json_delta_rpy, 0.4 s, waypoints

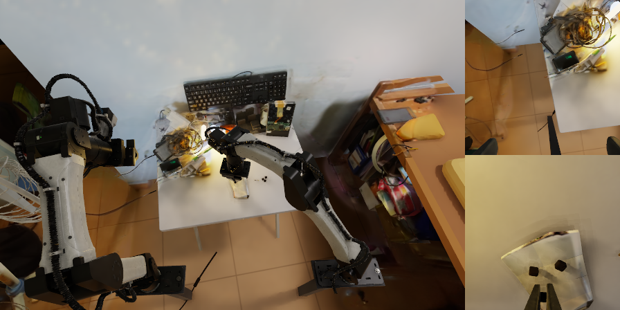R 335 29 29, -2 -1 -100, -24 -97 2, 6. L 275 355 301, 47 -1 -88, 1 -100 2, 94. Camera -106 37 848, 56 0 -83, -3 -100 -2

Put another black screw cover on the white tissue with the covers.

{"right": {"position": {"x": 4.1, "y": 1.9, "z": -2.0}, "rotation": {"roll": 1.0, "pitch": -1.2, "yaw": 0.3}, "grip": 0.03}, "left": {"position": {"x": -0.1, "y": 0.0, "z": 0.1}}}
